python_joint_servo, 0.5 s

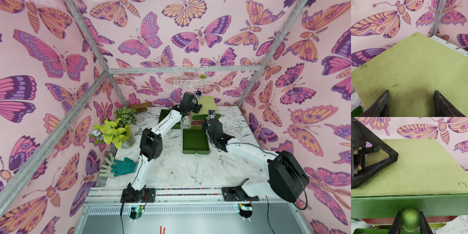R joints 31 86 49 16 30 11, 421 -148 200, 95 -1 -32, -1 -100 0, 23. L joints -35 132 126 -20 9 5, 531 -97 238, 64 -63 -44, -71 -71 0, 61. Camera -47 69 797, 64 0 -77, -1 -100 -2
right.servo_j([0.535, 1.505, 0.861, 0.276, 0.516, 0.195])
right.gripper.move(0.023)
left.servo_j([-0.607, 2.302, 2.192, -0.342, 0.159, 0.084])
left.gripper.move(0.061)

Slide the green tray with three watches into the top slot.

right.servo_j([0.525, 1.538, 0.874, 0.291, 0.491, 0.189])
right.gripper.move(0.000)
left.servo_j([-0.606, 2.317, 2.186, -0.352, 0.159, 0.084])
left.gripper.move(0.060)
